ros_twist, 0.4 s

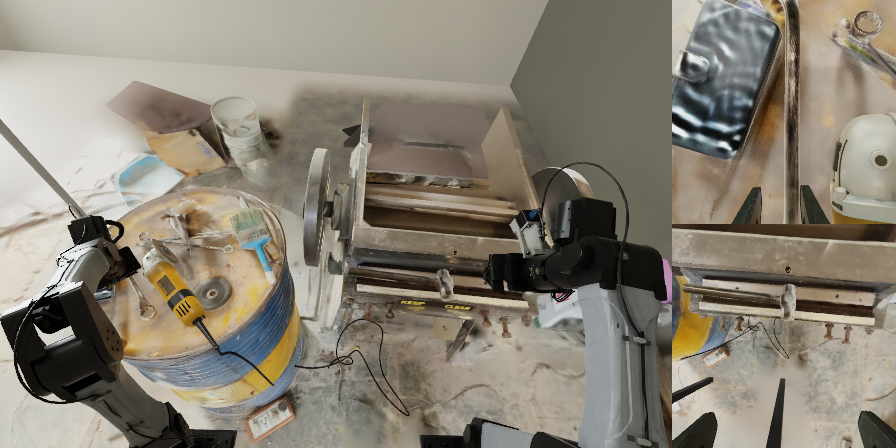R 274 -351 298, 46 2 -89, 2 -100 -1, 92. L 375 565 92, 34 37 -86, 69 -72 -3, 26. Camera -60 4 838, 64 -1 -77, 2 -100 3

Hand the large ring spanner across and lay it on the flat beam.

right_twist: {linear: {x: 0.000, y: 0.000, z: 0.000}, angular: {x: 0.00, y: 0.00, z: 0.00}}
right_gripper: {position: 0.092}
left_twist: {linear: {x: -0.002, y: 0.001, z: -0.001}, angular: {x: 0.00, y: 0.00, z: 0.00}}
left_gripper: {position: 0.026}
